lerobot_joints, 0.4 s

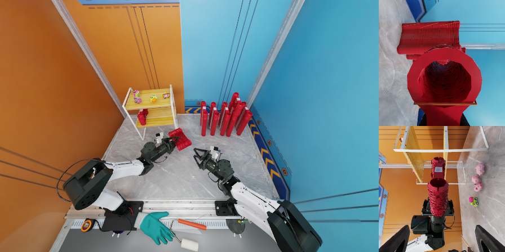R joints 32 58 8 49 -17 90, 246 -97 183, 67 75 -2, -2 -1 -100, 81. L joints -36 92 33 56 11 -90, 342 16 190, 68 -73 -4, 3 -2 100, 21. Camera -54 -62 794, 64 0 -77, 0 -100 0
{"right_j1.pos": 31.7, "right_j2.pos": 58.0, "right_j3.pos": 8.0, "right_j4.pos": 48.5, "right_j5.pos": -16.5, "right_j6.pos": 90.2, "right_grip.pos": 88, "left_j1.pos": -35.7, "left_j2.pos": 92.1, "left_j3.pos": 33.2, "left_j4.pos": 56.4, "left_j5.pos": 11.3, "left_j6.pos": -90.2, "left_grip.pos": 23}

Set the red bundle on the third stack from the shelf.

{"right_j1.pos": 36.1, "right_j2.pos": 76.2, "right_j3.pos": 16.9, "right_j4.pos": 58.9, "right_j5.pos": -11.6, "right_j6.pos": 92.5, "right_grip.pos": 88, "left_j1.pos": -35.7, "left_j2.pos": 91.3, "left_j3.pos": 33.1, "left_j4.pos": 56.7, "left_j5.pos": 11.2, "left_j6.pos": -90.2, "left_grip.pos": 0}
